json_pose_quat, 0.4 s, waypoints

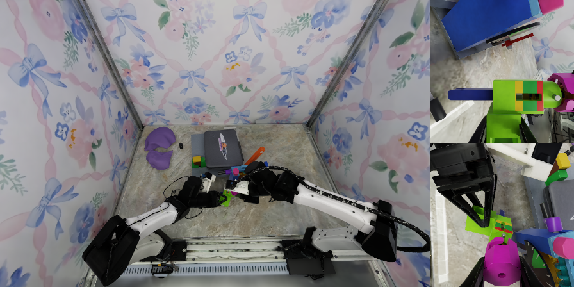R 195 -17 182, 27 51 -81, 96 -12 25, 37. L 189 48 115, 21 -85 -48, -28 -52 81, 30. Camera -116 85 900, 62 -1 -78, -1 -100 0
{"right": {"position": [0.195, -0.017, 0.182], "rotation": [0.097, -0.689, -0.657, -0.290], "gripper": 0.037}, "left": {"position": [0.189, 0.048, 0.115], "rotation": [0.484, 0.857, -0.072, 0.165], "gripper": 0.030}}

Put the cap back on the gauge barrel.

{"right": {"position": [0.195, -0.014, 0.172], "rotation": [0.096, -0.691, -0.655, -0.290], "gripper": 0.024}, "left": {"position": [0.190, 0.049, 0.114], "rotation": [0.481, 0.858, -0.069, 0.166], "gripper": 0.016}}
